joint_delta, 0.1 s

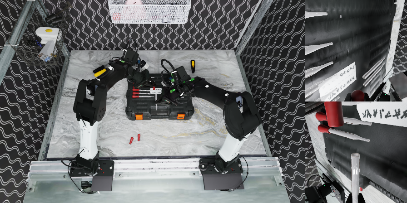R joints 30 103 70 -31 -40 41, 299 -8 119, -3 73 -68, -4 -68 -73, 5. L joints -22 121 95 -40 44 -31, 404 15 125, 1 -75 -66, -2 -66 75, 10. Camera -148 40 944, 48 -2 -88, -2 -100 2

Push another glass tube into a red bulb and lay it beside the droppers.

R497500511517486498495 L499497500504505496490
